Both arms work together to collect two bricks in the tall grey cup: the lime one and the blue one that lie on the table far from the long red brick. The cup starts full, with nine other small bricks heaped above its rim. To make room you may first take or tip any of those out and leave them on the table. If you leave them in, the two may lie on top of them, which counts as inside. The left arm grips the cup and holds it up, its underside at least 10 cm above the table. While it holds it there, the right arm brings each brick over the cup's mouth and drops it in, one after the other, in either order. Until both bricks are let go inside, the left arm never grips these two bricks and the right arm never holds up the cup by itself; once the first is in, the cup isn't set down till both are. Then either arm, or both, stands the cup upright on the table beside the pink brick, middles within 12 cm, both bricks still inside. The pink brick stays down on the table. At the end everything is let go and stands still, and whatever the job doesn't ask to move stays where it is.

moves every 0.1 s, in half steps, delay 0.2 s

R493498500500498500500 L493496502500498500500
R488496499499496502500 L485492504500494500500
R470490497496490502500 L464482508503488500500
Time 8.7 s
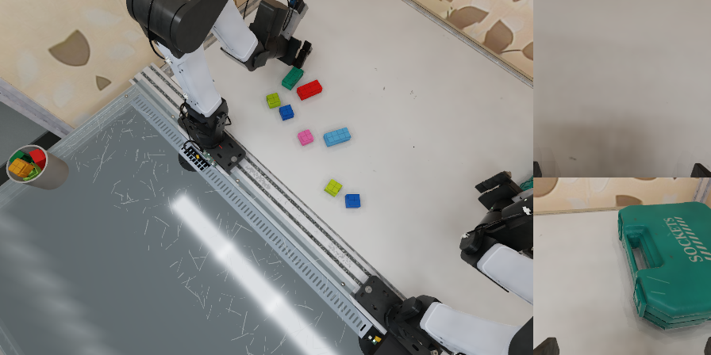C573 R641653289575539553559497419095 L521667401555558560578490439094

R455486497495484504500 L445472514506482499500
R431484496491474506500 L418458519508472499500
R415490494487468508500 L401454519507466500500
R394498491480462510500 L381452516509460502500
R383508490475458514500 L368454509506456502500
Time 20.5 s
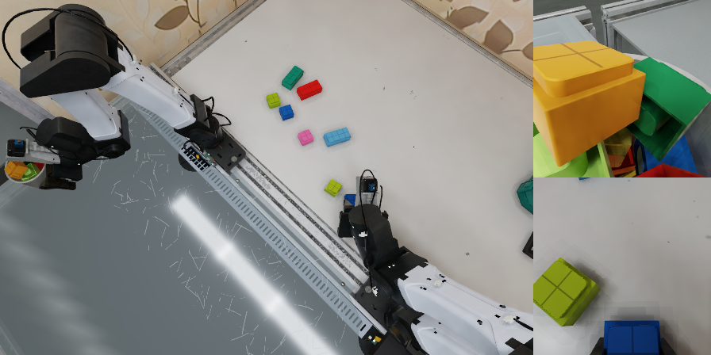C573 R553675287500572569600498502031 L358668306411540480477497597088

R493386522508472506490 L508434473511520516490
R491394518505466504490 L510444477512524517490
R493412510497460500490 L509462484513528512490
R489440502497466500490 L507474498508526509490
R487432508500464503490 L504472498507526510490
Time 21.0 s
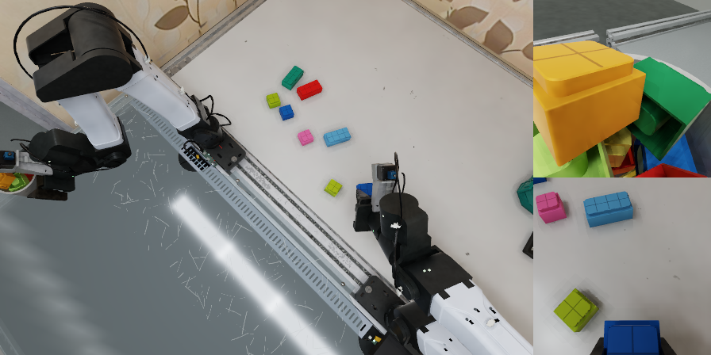C573 R556656291492570571599499512031 L360658297406533488483488598088

R486422515505462504490 L505470494508526513490
R491400528508460506490 L508470483508526513490
R487410528512464507490 L507476488506522512490
R485416526511462506490 L503486500504520508490
R488420526508460506490 L503494510504518505490
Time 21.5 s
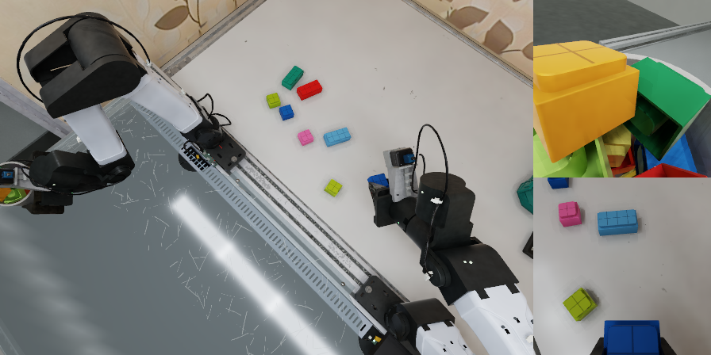C573 R559643294482572567596499526031 L362653291403526498493481598088

R497404535511458506490 L502496507504516505490
R492412531515464506490 L500494503502512504490
R489416532515462506490 L499494502518506503490
R489418532512460507490 L498496506534500501490
R499406544512458507490 L500498507548496499490
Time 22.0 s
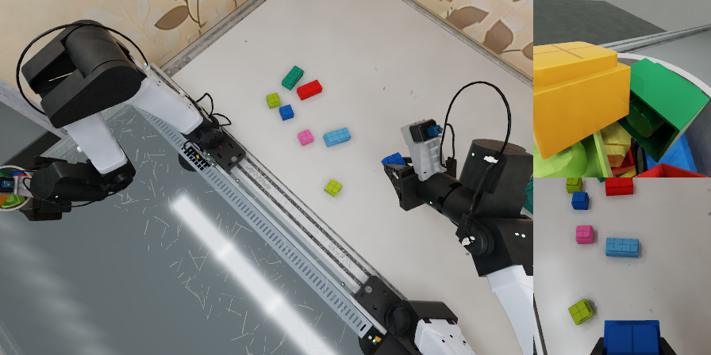C573 R561631298470573562590500543031 L362653291403523505500478598088

R495418536514464505490 L501500506543496499490
R491422536512466507490 L499500504557492497490
R488424536511466506490 L499500504572488497490
R497414550512466507490 L499500504586484495490
R496428539512474507490 L499500504570488497490
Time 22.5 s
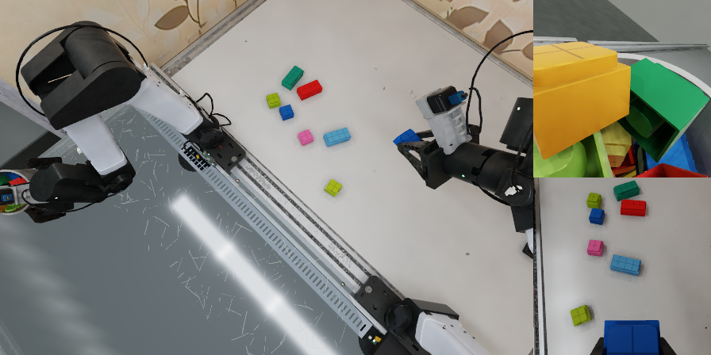C573 R564619306460572556582501557031 L362652291403523507494450586088

R490432540511476508490 L499500504584484495490
R484432545510480507490 L499500504601480495490
R486434549510484507490 L500500503595482493490
R485446541510488507490 L499500504610478492490
R481458528508490506490 L499502504626476492490
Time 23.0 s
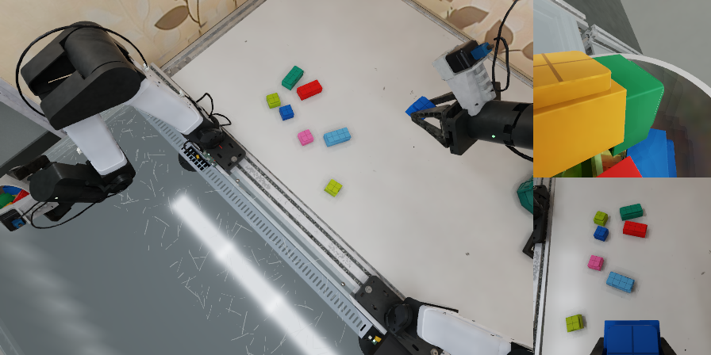C573 R566608317454571553575500566031 L362652290403522506483414549088

R482466521508492506490 L499500504626476492490
R481472516510492507490 L499500504618478493490
R481476508510492507490 L503498510589484494490
R481476508511492506490 L505496516565492493490
R480476510511494506490 L511492528554496495490
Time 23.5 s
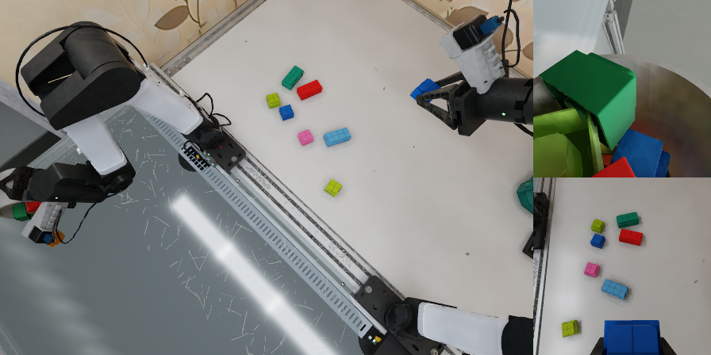C573 R566606320453571552575502566031 L362652290403523506477405482088

R482476511511494506490 L519488539552500494490
R482476511511494506490 L525484546552502494490
R483474512511494506490 L525482551553504492490
R483474512512494507490 L527488558549506491490
R483474512514494505490 L531494563546508492490
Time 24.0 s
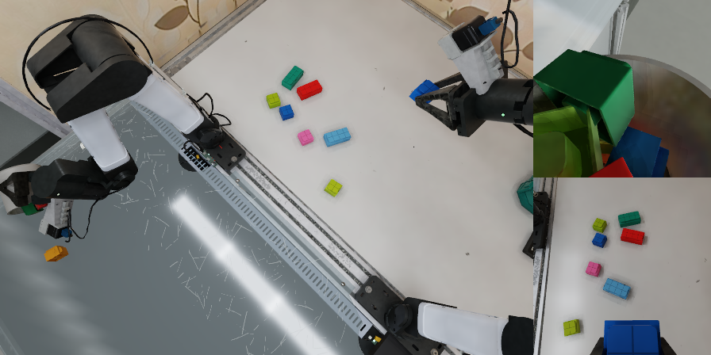C573 R566606319453572551575502567031 L364650293403522509477414454088

R483476512514494505490 L539500569534512491490
R483476512514494505490 L541502568523514492490
R483474512512494507490 L534502555515512494490
R483476512512494507490 L530506550510512493490
R483476512514494505490 L528512546509512492490
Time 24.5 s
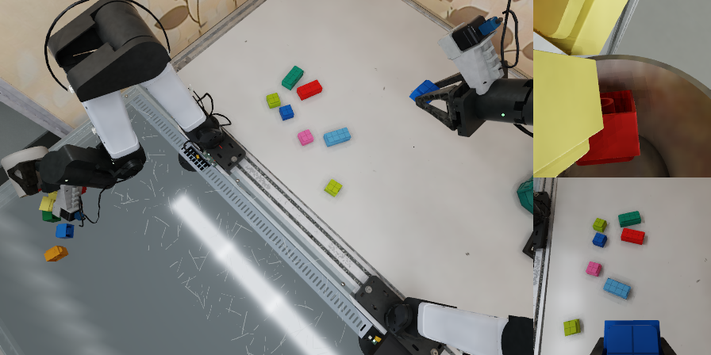C573 R566606319453572551575502567031 L370646302403520517474423442088

R483476512514494505490 L528514546509512492490
R483474512514494505490 L528514543507512490490
R483476512512494507490 L523514537506510492490
R483476512512494507490 L522516534506510492490
R483476512512494507490 L522518534506508492490
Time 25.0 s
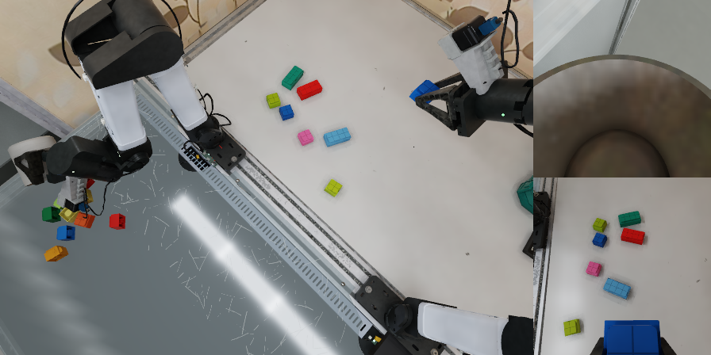C573 R566606319453572551575502567031 L373645307404520521471424442088

R483476512514494505490 L524518535506508492490
R483476512514494505490 L524514535503510492490
R484478511512494504490 L518512529468516503490
R486478509509494504490 L515514524432522511490
R488480509509496504490 L514518521394528521490
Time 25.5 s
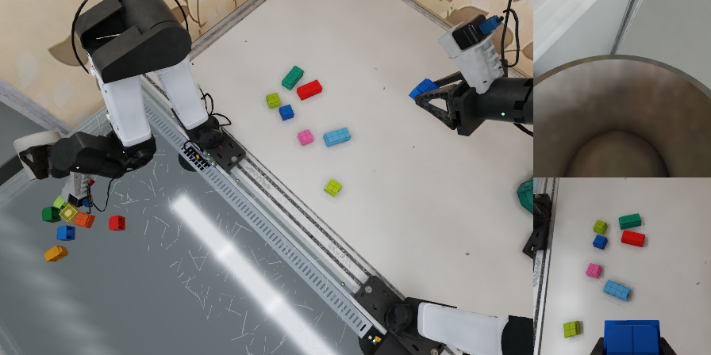C573 R565605320452571552574502567031 L374645310405520524470422445088

R488480509509496504490 L513518520371532529490
R488480509509496504490 L513516520355536534490
R488480509509496504490 L511516518348536536490
R488480509509496504490 L511516518343538537490
R488480509510496503490 L511516518341538539490
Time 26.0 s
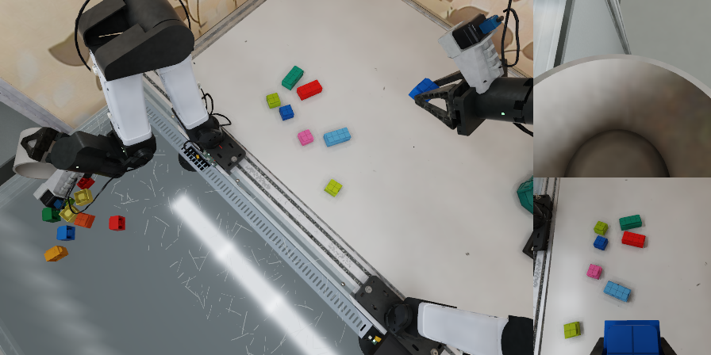C573 R565605320451571552574502567031 L375645310405520524484403517088

R488480509510496503490 L511516518340538538490
R488480509510496503490 L511516518340538538490
R488480509510496503490 L512516517355534534490
R488480509510496503490 L512516517373532530490
R490482507508496503490 L512516517414522518490
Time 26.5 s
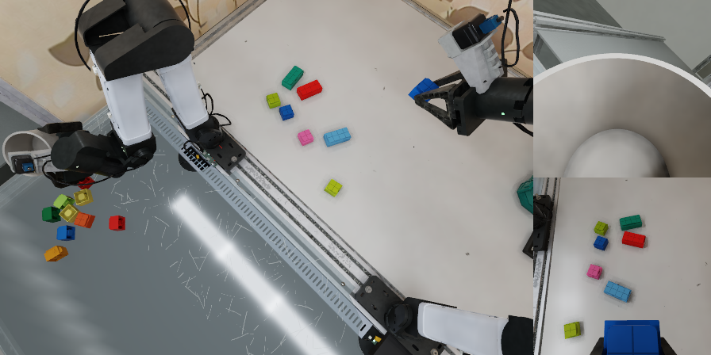C573 R565605320451570552574502567031 L375645312405520525515458590088

R494486505506498502490 L511514516448516509490
R498488503 L511514516474510501490
R498490503 L511514516488506499490
R499490502 L511514516495506496490
R499490502 L511514516498504496490
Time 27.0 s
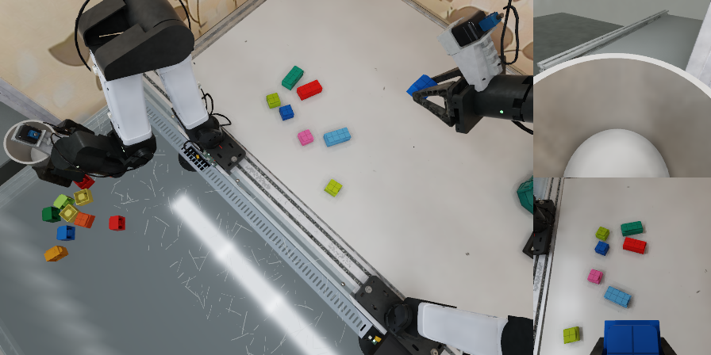C573 R564604321450569553573501569031 L375645312405520525525495597088

R499490502 L511514516499504494490
R499490502 L511514516501504496490
R499490502 L511514516501504496490
R499490502 L511514516501504496490
R499490502 L511514516501504496490
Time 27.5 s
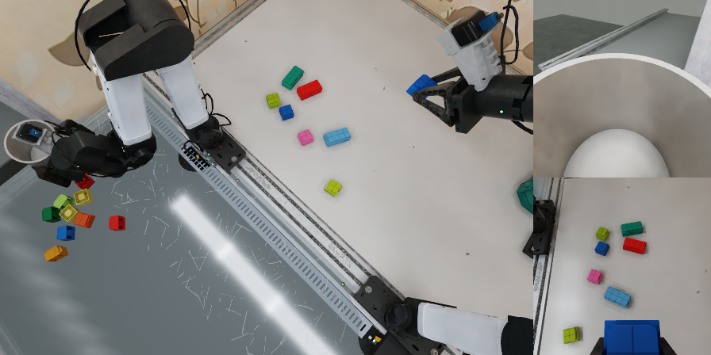C573 R564604321450569553573501569031 L375645312405520525525496597088

R499492502 L511514516501504496490
R500494500 L511514516501504496490
L511514516502504494490
L509510512
L506504509
L504504508
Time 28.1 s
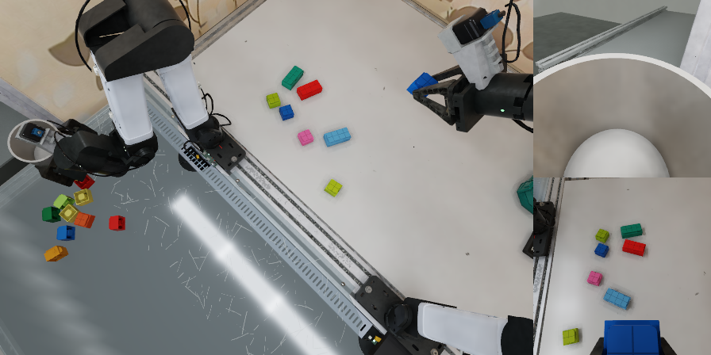C573 R564603321450568553573500569031 L376646313406521526526496597088

L505506506
L505506506
L505506506
L505506506
L505506506
L505506506
L504506505
L504506505
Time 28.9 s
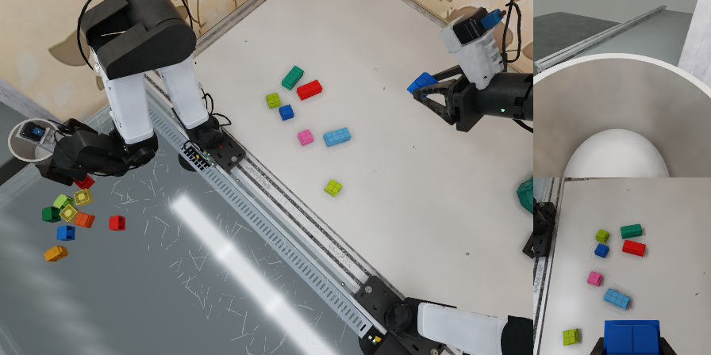C573 R564603321450568553573500569031 L376646313406521526526496596088

L504504505
L508504513501504498490
L511502518501506496490
L523498540499512494490
L532492554499518492490
L550492577500526487490
L560496590500532483490
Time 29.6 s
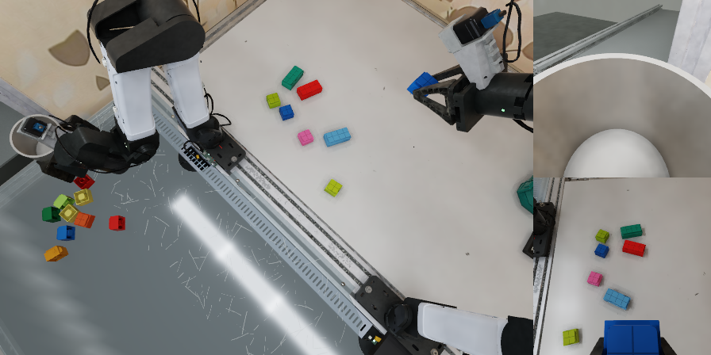C573 R564603321450568553573500569031 L378644317407521530530498595088

L577502607500540477490
L590510617502546471490
L601514622501552466490
L605510620501554466490
L604500618498558469490
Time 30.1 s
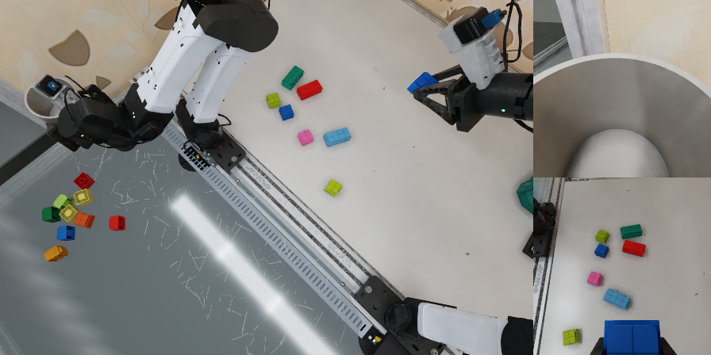C573 R564602321450568553573500569031 L391637337418526550553504585088

L608498616499562472490
L612498611499564474490
L614496608500566477490
L615494603500568483490
L615488600502568487490
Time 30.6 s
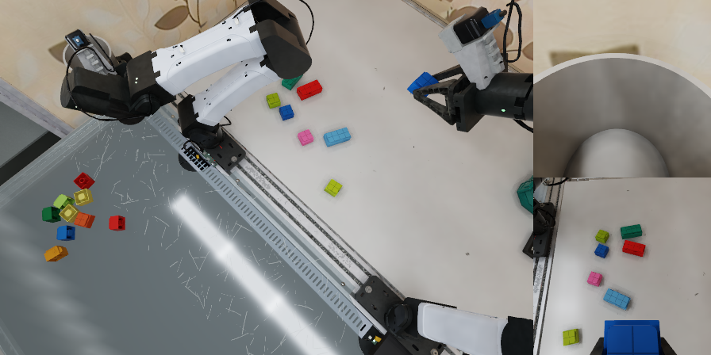C573 R564602321450568553573500569031 L410634359447536576582501557088

L615486593503566490490
L616484589503564492490
L616482582502562494490
L614484575502558491490
L611486565500554493490
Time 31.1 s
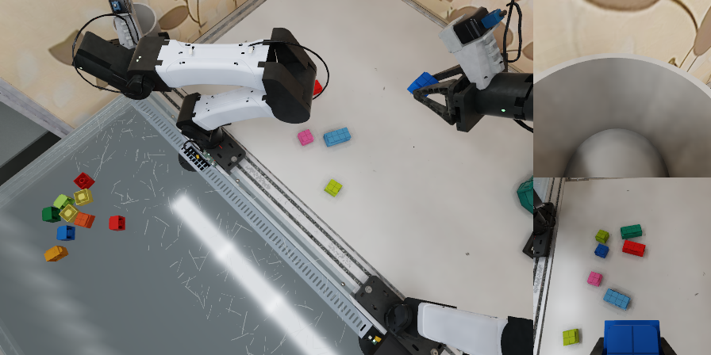C573 R563602321450568553573500569031 L435633380492538592600499509088

L609488561499550494490
L611492552498550496490
L611496548498548496490
L611500538496546495490
L615502533495546496490
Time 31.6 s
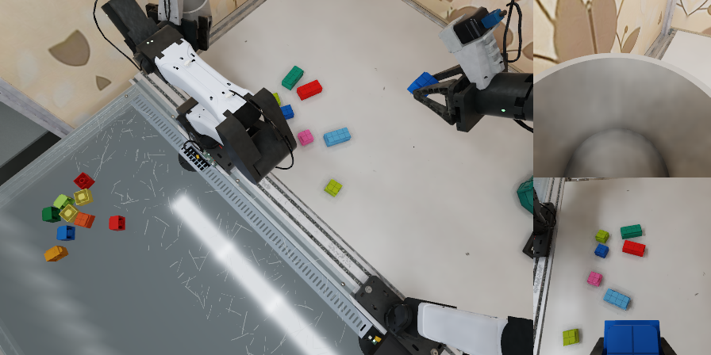C573 R563602321450568553573500569031 L463631391535537586593499462088

L616502522497546498490
L618500516498546499490
L619496504501544498490
L621492495501544498490
L620488482503544500490
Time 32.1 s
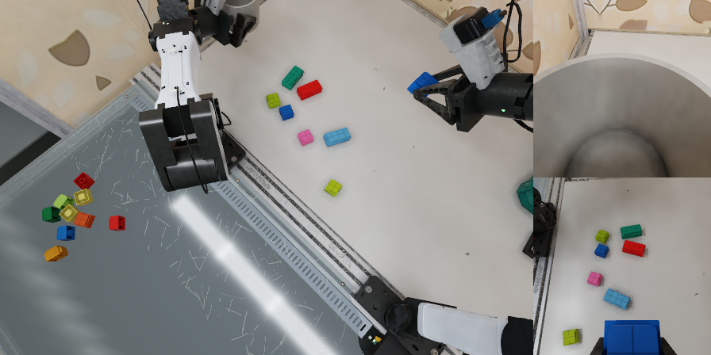C573 R563602321450568553573500569031 L491633392568539562569496428088

L619486474504542498490
L616480464504542498490
L614476458507542498490
L609472447508542496490
L607474440506540495490
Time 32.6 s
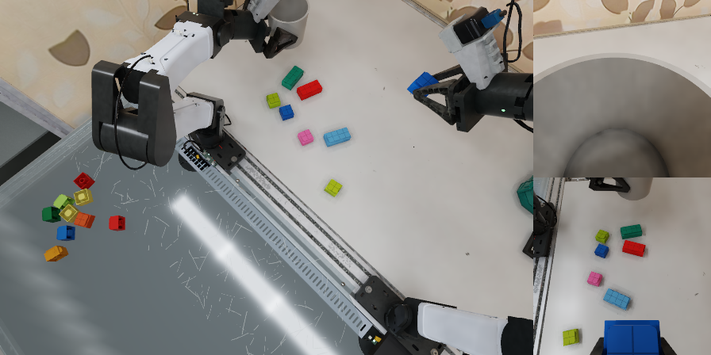C573 R563602321450568553573500569031 L517636381586541531537494407088

L601478431505540496490
L597480423504540495490
L591478415504538495490
L585480409504538495490
R493502510 L576478412504536495490
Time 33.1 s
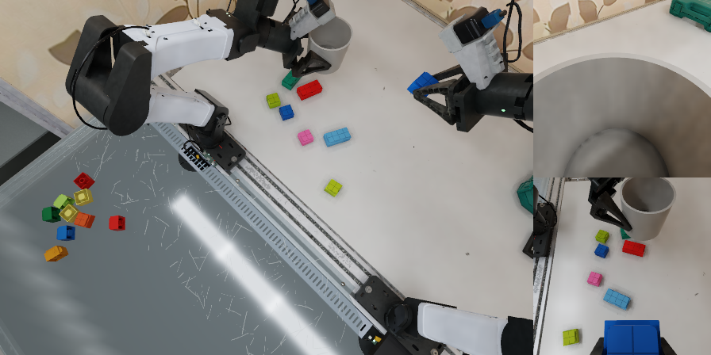C573 R563602321450568553573500569031 L537636361591541499501494400088

R488502519 L568480419502532494490
R473510542 L555480433502524494490
R461520566 L545482443502520494490
R456542582 L533480465502512494490
R460556587 L528480479502506494490
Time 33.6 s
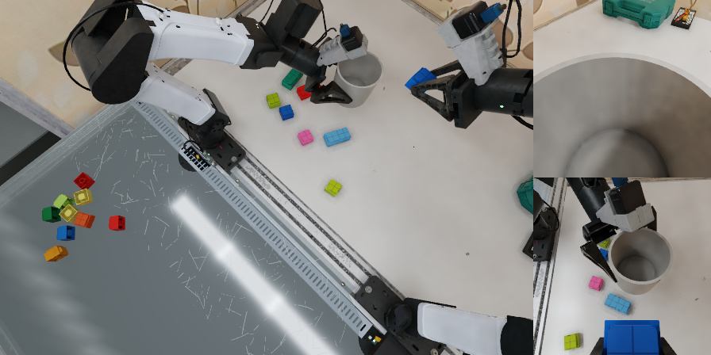C573 R559601324448566554572500570031 L548636341588541474474495403088

R471558576500506497490 L521480496
R480550567502506497490 L516480505
R488544553504506495490 L514482511
R492548544501506496490 L514482511
R495550534498504496490 L514482511
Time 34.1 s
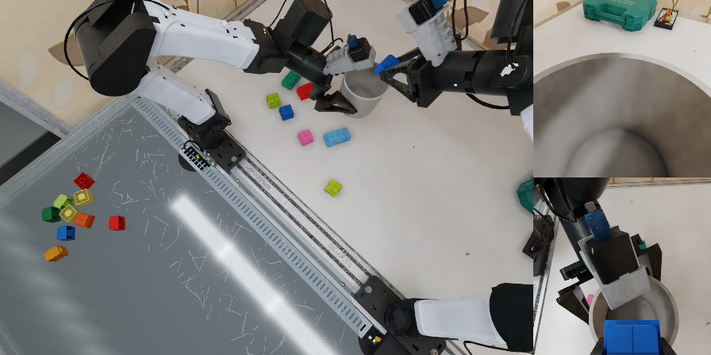C573 R552608335447566553571501570031 L550636337587540471470496405088

R493550530 L514482508
R490546523 L514482508
R490542517 L514482508
R489538514 L514482508
R488538513 L514482508
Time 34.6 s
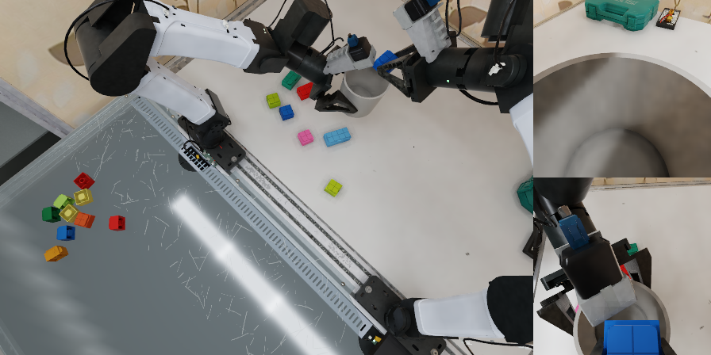C573 R553609338449566555573499568031 L550636337587540471471495404088

R488538513 L514480508
R488538513 L512482507
R484536511 L511482506
R484538508494496501490 L509484504
R484538508494496501490 L509484504
